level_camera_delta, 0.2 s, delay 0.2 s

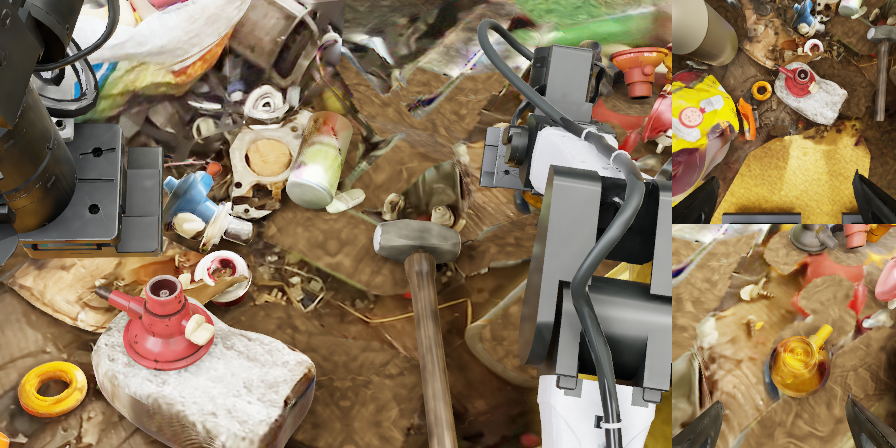R 274 639 787, 24 66 71, 97 -11 -22, 86. L -145 387 391, -2 88 48, 100 -1 7, 92. Camera 735, 4 69 73, 100 -6 0

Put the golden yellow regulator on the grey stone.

R513489504502502499501 L500500500500500500500
